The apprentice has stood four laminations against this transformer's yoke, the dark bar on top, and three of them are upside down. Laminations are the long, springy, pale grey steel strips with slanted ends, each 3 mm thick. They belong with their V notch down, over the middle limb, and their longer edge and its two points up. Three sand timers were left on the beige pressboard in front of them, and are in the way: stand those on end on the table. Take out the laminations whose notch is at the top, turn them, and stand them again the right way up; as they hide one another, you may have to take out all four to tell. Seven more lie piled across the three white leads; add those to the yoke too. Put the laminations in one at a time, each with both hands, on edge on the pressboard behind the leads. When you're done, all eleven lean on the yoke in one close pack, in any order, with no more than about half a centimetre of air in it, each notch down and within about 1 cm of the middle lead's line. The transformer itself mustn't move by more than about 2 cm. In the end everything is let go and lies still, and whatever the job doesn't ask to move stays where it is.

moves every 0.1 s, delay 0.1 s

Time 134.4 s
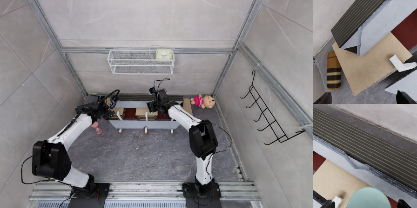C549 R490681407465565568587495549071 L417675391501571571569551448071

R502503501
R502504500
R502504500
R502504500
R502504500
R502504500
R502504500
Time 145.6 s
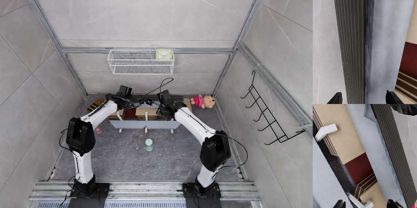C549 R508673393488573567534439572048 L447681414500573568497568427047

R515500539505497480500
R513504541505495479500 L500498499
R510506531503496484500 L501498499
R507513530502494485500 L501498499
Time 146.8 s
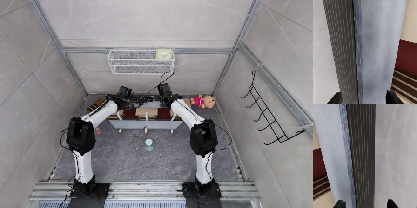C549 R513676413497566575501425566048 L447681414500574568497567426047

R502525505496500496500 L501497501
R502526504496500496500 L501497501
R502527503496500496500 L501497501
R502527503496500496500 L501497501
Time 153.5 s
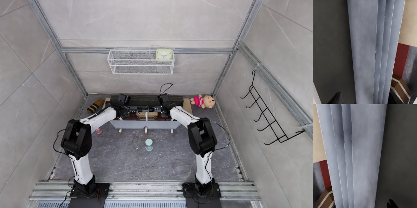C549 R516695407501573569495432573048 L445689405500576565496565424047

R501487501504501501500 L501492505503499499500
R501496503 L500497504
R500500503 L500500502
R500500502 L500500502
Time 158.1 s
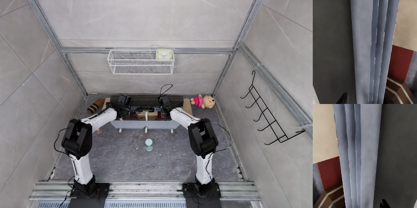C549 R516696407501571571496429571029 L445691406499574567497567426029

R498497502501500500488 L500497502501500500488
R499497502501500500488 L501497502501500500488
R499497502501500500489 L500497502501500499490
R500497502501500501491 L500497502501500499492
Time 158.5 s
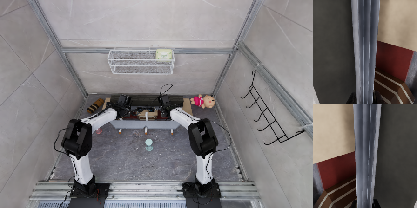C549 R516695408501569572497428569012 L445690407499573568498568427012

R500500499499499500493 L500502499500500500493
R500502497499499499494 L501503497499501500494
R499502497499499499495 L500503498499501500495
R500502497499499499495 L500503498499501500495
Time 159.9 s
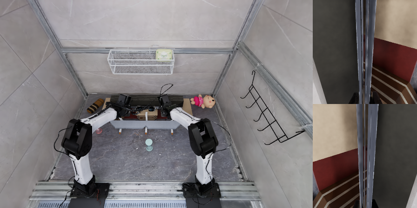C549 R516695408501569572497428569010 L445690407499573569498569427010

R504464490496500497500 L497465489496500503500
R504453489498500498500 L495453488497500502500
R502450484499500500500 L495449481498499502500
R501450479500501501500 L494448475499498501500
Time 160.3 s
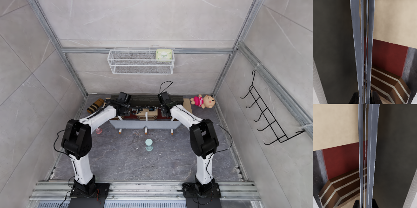C549 R517690403502576565494435576011 L446686404501578562495562422010

R499462469499501502500 L493460465498497501500
R498473464498501502500 L493471459497496501500
R499481472 L494479467498496501500
R498491470498502503500 L495488466497496501500
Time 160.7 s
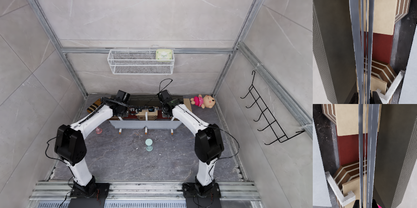C549 R517683394502579561493439579011 L446679394502581558495558419010

R496496470498502504500 L496493465497496500500
R494503475500502504500 L497500470499496499500
R492507484503502505500 L498503479502496498500
R493510497507502505500 L499507493506496498500
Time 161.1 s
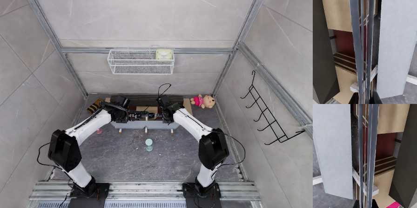C549 R517687382502584555493445583011 L446683382501586551495551414010

R493511507509502505500 L499508504509496498500
R493508513510502505500 L499505510510496498500
R493503516511502505500 L499499513510496499500
R493497517511502505500 L499492514510496499500
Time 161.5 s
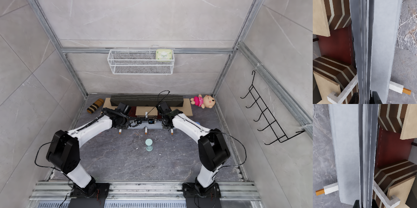C549 R517696378501585553493447585011 L446693378501587549496549413010

R493497517510503505500 L499492515509496499500
R494497516509503504500 L499493514508497499500
R495498516508503504500 L499495514507497499500
R495497515507502503500 L500494513507497499500
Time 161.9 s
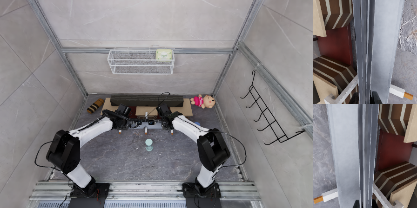C549 R516699379500584555493445583011 L446695379501586551496551414010

R496499515506502503500 L500495513506497500500
R496501515506502502500 L499497513505497500500
R496504514505502502500 L498500512504497501500
R496505514504502502500 L497501512504497501500
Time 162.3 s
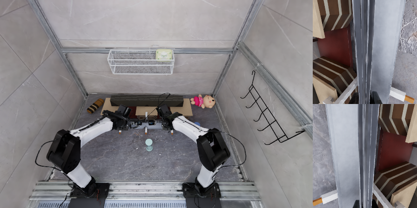C549 R517700379501583555493445583011 L446696379501586552496552414010

R495502514505502502500 L496499511504497501500
R495500514505502502500 L497495511504497501500
R495498513505502502500 L497494511504497501500
R496498513505502502500 L497494511504497501500
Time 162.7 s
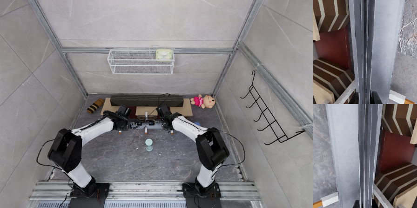C549 R517701379501584555493445583011 L446697379501586551496551414010

R495498513505502502500 L497494510504497501500
R495498513505502502500 L497494511504497501500
R496498512505502502500 L498494509504497501500
R497497510504502502500 L499494508504497500500
R498496508504502501500 L500494506503498500500
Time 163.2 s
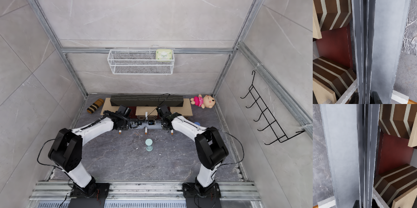C549 R516702381500583556494444582011 L445697381500585553496553415010

R499496505503502501500 L500494504
R500495504 L501495503
R500495503 L501495502
R500496502 L501496502
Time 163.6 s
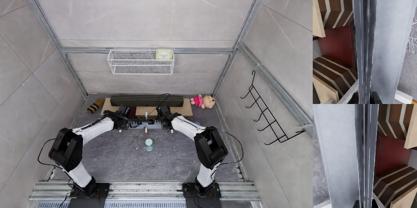C549 R516702382499582557495443582011 L445697382499584554496554416010

R500496502 L501497501
R500497501 L501498500
R501497501 L501498500
R501497501
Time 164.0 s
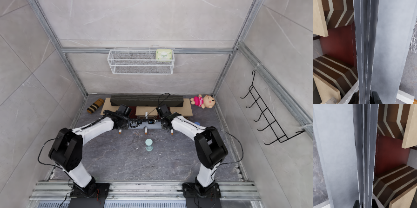C549 R516702383500581558496442581011 L445696382499584554497554416010

R500497501
R500497500
hold
hold
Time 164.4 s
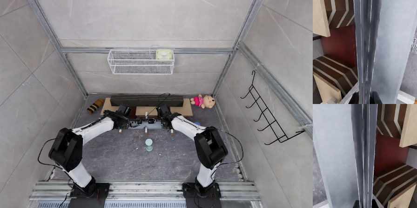C549 R516701383500581559496441581011 L445696382499584555497555416010

hold
R499502498500499500540 L501503498500500499540
R499505497501499501540 L501506497501500499540
R499509495500498501540 L501509495501501500540
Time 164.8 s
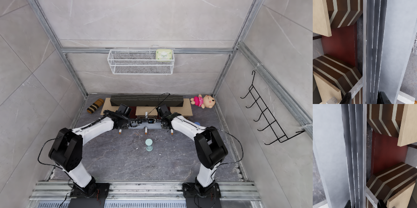C549 R516701383501580560497440580038 L445696383499583555499555417037

R499514492499498500540 L499513492499502501540
R500517489497497499532 L497516489498502502532
R501517487496497499512 L497515488497502503513
R502516487496497499500 L497514487497502503500
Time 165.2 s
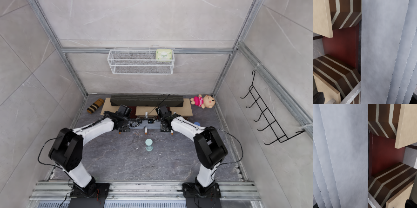C549 R515702384501579562498438579089 L445698383500583556502556417089

R502516486496497499500 L498512486497503503500
R503514484495497498500 L497512484497503503500
R504512484495497498500 L497510484496503504500
R506503483494497497500 L495501483496504505500
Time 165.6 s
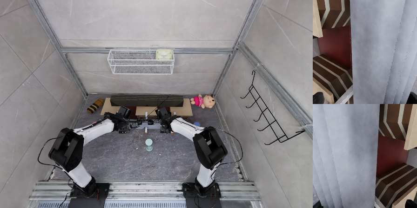C549 R515703382501579561498439579089 L445699381500583556502556417089

R508496481493496496500 L494493482495504506500
R510484480492497496500 L492482481493503506500
R509474481491497496500 L492473483493503506500
R508476486488502499500 L493474488490498504500
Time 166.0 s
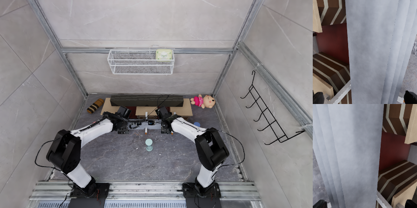C549 R516698381502580560497440580089 L445694379499584554501554416089

R510484487483507500500 L491482489486494502500
R511497488478512502500 L490494491481489499500
R512510489474515504500 L489507492476486498500
R512520488471516505500 L488517492473483497500
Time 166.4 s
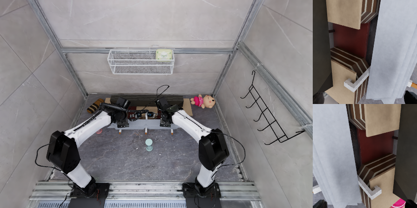C549 R515686384504582557508443582089 L445682382499586551510551415089

R511522486470517506500 L488518490472483496500
R507518484472516507500 L491515487474484495500
R505515483474514508500 L493513485476486495500
R501517478476510507500 L497515481478490496500
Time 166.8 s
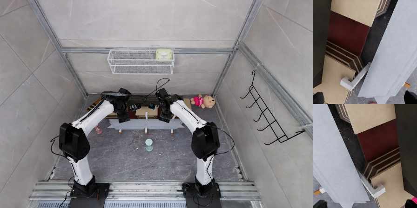C549 R517685387506591542530459586089 L444681387499594535532533411089

R498519476477506507500 L500517479480493497500
R498521476480503505500 L500519479483497499500
R500520478483500503500 L498518482486500500500
R502519481486499501500 L496517484489501501500
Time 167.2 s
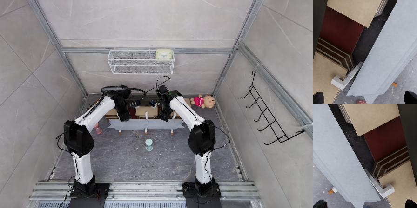C549 R515685385503594533538468587089 L445681385501596527540524412089

R503517483488498501500 L496516487491502502500
R502517485489498501500 L495515489491502502500
R502516486489498501500 L495515489492503503500
R502515487490498500500 L495514491493503503500
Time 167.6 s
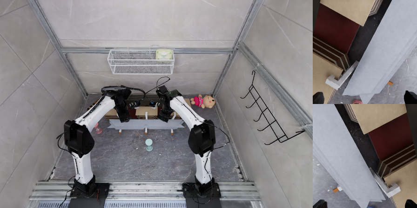C549 R516687383502596529540473588089 L444682383501598522541520411089

R502513490493497499500 L497510493495503502500
R501507493496498499500 L498507495496502501500
R501503496 L499505496
R501501498 L499504498
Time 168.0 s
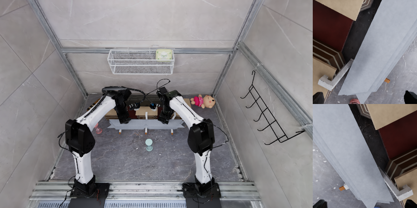C549 R516689381502597523539478590089 L444684382500598519539517410089

L500502499
hold
hold
hold
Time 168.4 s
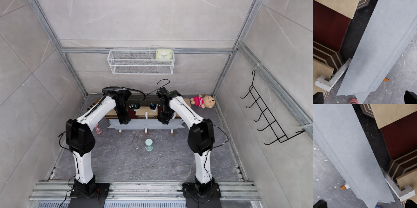C549 R516690380502598522538479590089 L444685382500598517539516409089

hold
R500514502497500500500 L500515502497500500500
R500527504493499500500 L500528503493499500500
R499528504493499500500 L499528503493499500500
R499531505492500500500 L499528504493499500500
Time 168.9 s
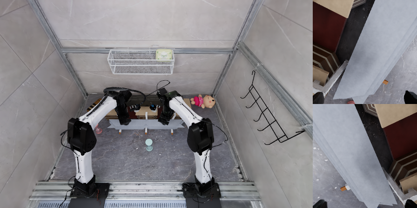C549 R517695380503599516537484591089 L443692382499599511539510409089

R498525505493500501500 L500521504495500499500
R497522505494500502500 L501518505496500499500
R497514506497500502500 L502512505
R496509507498499503500 L502509505498500499500
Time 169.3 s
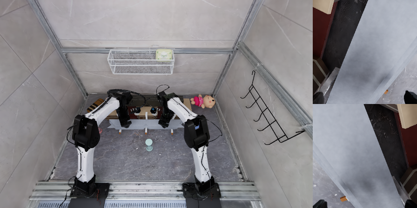C549 R517704380504600508537491592089 L443700382498600503540504408089

R495506507499499503500 L503506505499500498500
R495508507498499502500 L502506506499500498500
R496509506498500502500 L502505506499500499500
R496504506 L502501506
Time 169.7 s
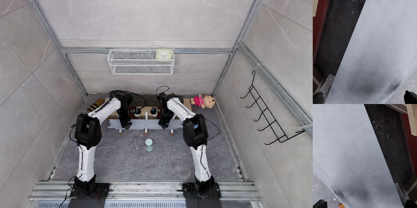C549 R517707380503600506537493593089 L443703382499600500540501408089

R497503505499500502500 L503500506500500499500
R497503505498500502500 L503500505500500498500
R497506504497500502500 L502502505499500498500
R497505503497500502500 L502501504
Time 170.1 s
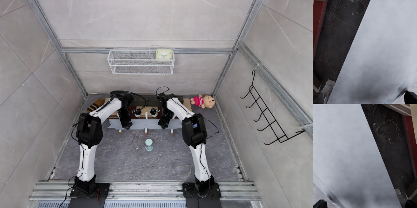C549 R516709381503600504537496593089 L443705383499600498540498408089

R498503502 L501499504
R498499502 L501499504
R498497503 L501499504
R498497503 L501499504
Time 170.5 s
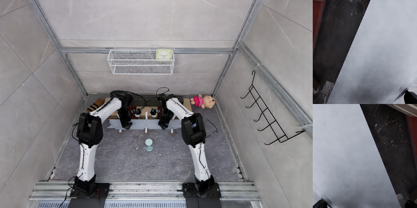C549 R516710381502600502537497593089 L443705383500600497540497408089

R498497503 L501499504
R498499502 L501499504
L501499504
L501499503
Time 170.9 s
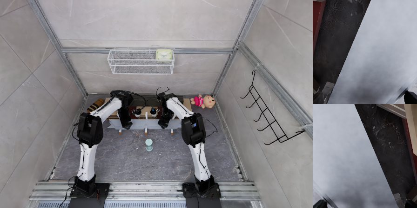C549 R516710381501600502537498593089 L443705383500600497540497408089

L501499502
L500499502
hold
R500500500501500500495 L500499501500500500495
R500500500501500499495 L500499501500500500495
R500500500500500499494 L500499500500500500494
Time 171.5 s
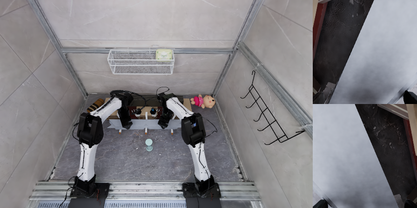C549 R516710381501600502537498593085 L443705384500600498540498408085

R500500500500500500494 L500500500500500500494
R500500500500500500494 L500500500500500500494
R500500500500500500494 L499500500500500501494
R501500500501500499494 L499500500500500501494
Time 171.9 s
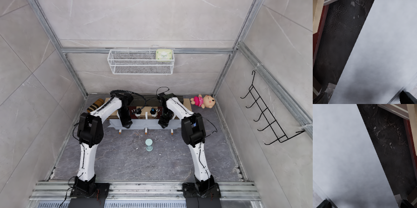C549 R516710381501600502537498593077 L444705384501600498540497408077

R501500500501500499494 L499500500500500501494
R501500500501500499494 L499500499500500501494
R501500500501500499494 L499500499500500501494
R501500500500500499495 L499500499500500501495
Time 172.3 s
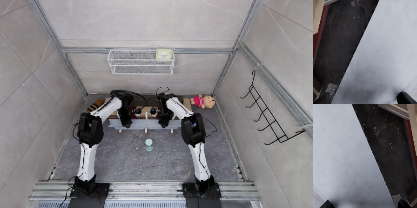C549 R516710381501600502537498593072 L444705384501600498540498408073

R501500500500501500495 L500500499500500500495
R501500500500501500507 L500500499500500500507
hold
hold
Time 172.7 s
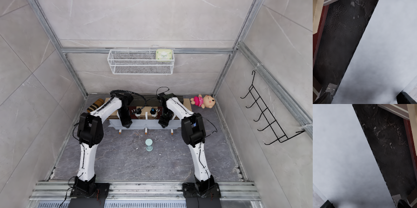C549 R516710381501600502537498593072 L444705384501600498539498408072

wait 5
R500498500 L500498499
R500497500501500500500 L500497500
R499485499504500501500 L501485499504500500500
R498473498508500501500 L502474498507500499500
R498459497515501502500 L503459496514499499500
R498445496520502502500 L503445496520499498500
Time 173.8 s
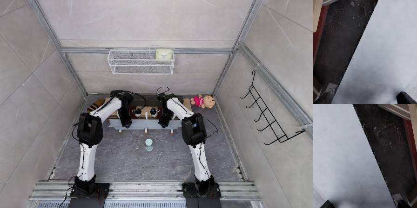C549 R516708380501600505537495593072 L444704383501600500539500408072

R498438500526503503500 L503437500526497498500
R498437506529504503500 L504436506530497497500
R498445513530505504500 L504444512531496497500
R498451518530506504500 L505450517531495496500
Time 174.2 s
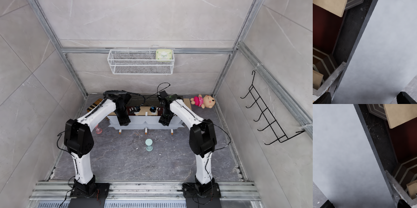C549 R516693378500597525537477590072 L444689380501598520539518410072

R497457526531507505500 L505455525531494496500
R497459532532507506500 L506456531532494495500
R496459539534507508500 L505457537534494494500
R495457543535507509500 L505456541535493492500
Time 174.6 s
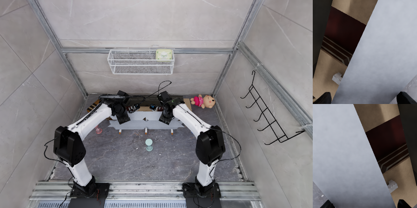C549 R516686382501588547537456582072 L444681383501590543538539416072

R494455546537507510500 L506455543537493490500
R494452547538507511500 L506452545538493489500
R495453547539507512500 L506453545540493488500
R495452548541507514500 L506452547541493487500
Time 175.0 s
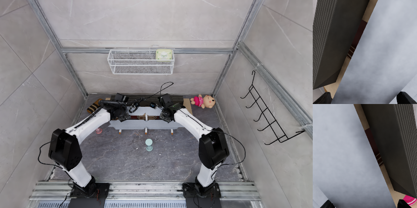C549 R516683393501572569537436567072 L444679392500576565539560430072

R496453548542507514500 L505453547542494487500
R497452549543507515500 L505451547543495486500
R499452549543506515500 L504452546543495486500
R499455548542505514500 L502456545542495487500
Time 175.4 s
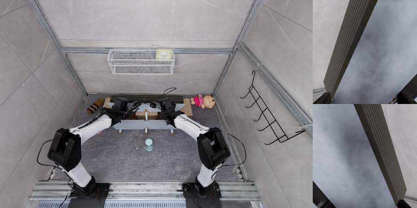C549 R516683401501555584537422550072 L444679400501559581539574446072

R499465542538504513500 L501467540538496488500
R499473534534504511500 L500475533533496489500
R499479525525503509500 L500480524524498491500
R500483519517502507500 L500484518517498494500
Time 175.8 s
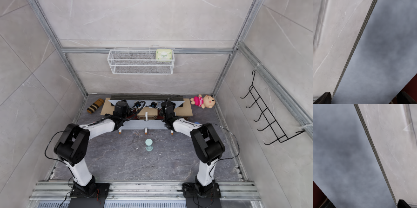C549 R517686411501534594537412531072 L445682408501538592539585465072

R500488515512502507500 L500490513512499494500
R500496512509501506500 L500498510509499495500
R499498509507501506500 L500499508507499495500
R500499509506501506500 L500500508506499495500
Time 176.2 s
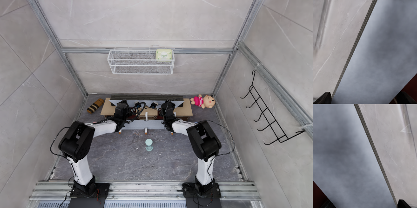C549 R517689412501531595537411528072 L445686410501535594539586467072

R500498509506501505500 L499499507506499496500
R500499509506501505500 L499499507506499496500
R500498508506501505500 L499499507506499496500
R500495510506501504500 L499496509505500497500
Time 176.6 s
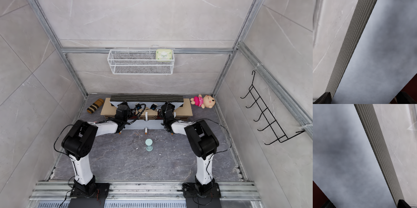C549 R517693413502532595537412529072 L445690410501536593539586467072

R500493512506501504500 L499494511505500497500
R500492514505501504500 L499493512505500497500
R500492515505500503500 L499492513505500498500
R500494515504500502500 L499494513504500499500
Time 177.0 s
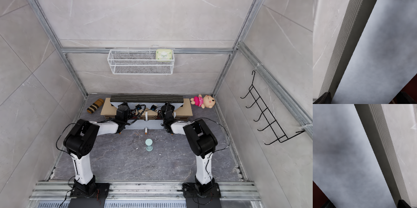C549 R517695413502532595536411529072 L445691411501536593539586467072

R500494514504500502500 L499495512504500499500
R500494512504500502500 L499495510503500499500
R500494511504500502500 L499495508503500499500
R500494510503500502500 L499495508503500499500
